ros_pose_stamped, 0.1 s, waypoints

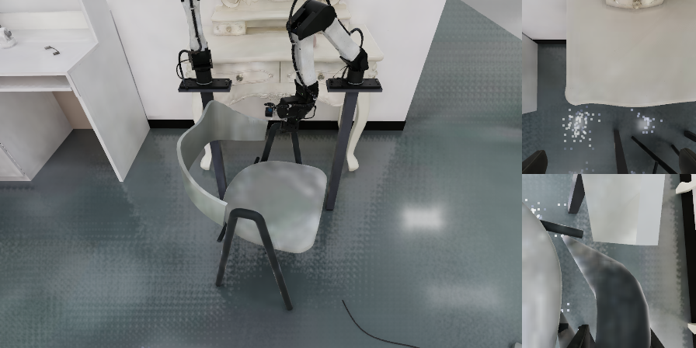R -65 -19 -153, 38 43 -82, 92 -8 38, 37. L 279 348 320, 49 1 -87, 1 -100 0, 94. Camera -1133 -3 597, 72 6 -69, 5 -100 -3
right_pose: {position: {x: -0.0654, y: -0.0194, z: -0.1533}, orientation: {x: -0.670, y: -0.677, z: -0.302, w: 0.019}}
right_gripper: {position: 0.0365}
left_pose: {position: {x: 0.2787, y: 0.3480, z: 0.3204}, orientation: {x: -0.967, y: -0.007, z: -0.253, w: 0.001}}
left_gripper: {position: 0.0940}

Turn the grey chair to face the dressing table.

right_pose: {position: {x: -0.0564, y: 0.0059, z: -0.1360}, orientation: {x: -0.587, y: -0.746, z: -0.315, w: 0.004}}
right_gripper: {position: 0.0000}
left_pose: {position: {x: 0.2786, y: 0.3479, z: 0.3205}, orientation: {x: -0.967, y: -0.007, z: -0.253, w: 0.001}}
